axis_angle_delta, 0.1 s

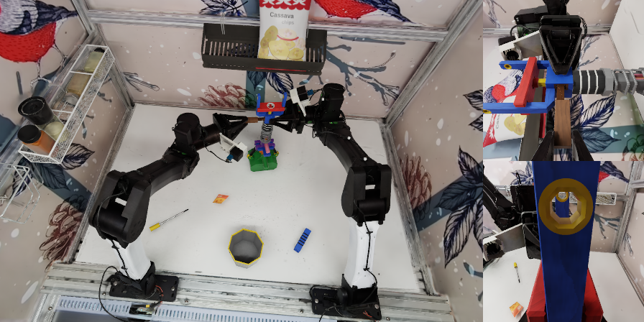R 486 -48 278, -14 99 -1, 99 14 2, 32. L 459 42 278, 54 -84 -1, 0 1 -100, 14. Camera -92 14 935, 53 3 -85, 8 -100 1

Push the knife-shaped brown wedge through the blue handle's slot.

right position: -0.1 0.6 -0.3; rotation: -0.17 0.74 0.66 0.7; gripper: 0.0
left position: 0.0 -0.4 0.2; rotation: -0.59 -0.81 -0.07 0.6; gripper: 0.0
